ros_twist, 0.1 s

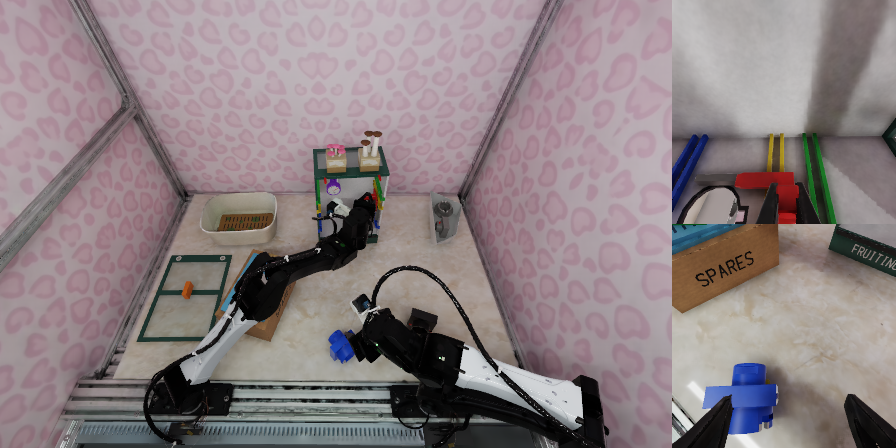R 147 -127 128, 60 47 -65, 63 -78 1, 82. L 541 -161 198, 97 -23 -1, 0 -1 100, 13. Camera -145 -62 880, 64 0 -77, 1 -100 0

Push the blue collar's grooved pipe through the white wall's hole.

right_twist: {linear: {x: -0.075, y: 0.040, z: -0.024}, angular: {x: -0.05, y: 0.04, z: 0.15}}
right_gripper: {position: 0.083}
left_twist: {linear: {x: 0.000, y: 0.000, z: 0.000}, angular: {x: 0.00, y: 0.00, z: 0.00}}
left_gripper: {position: 0.000}
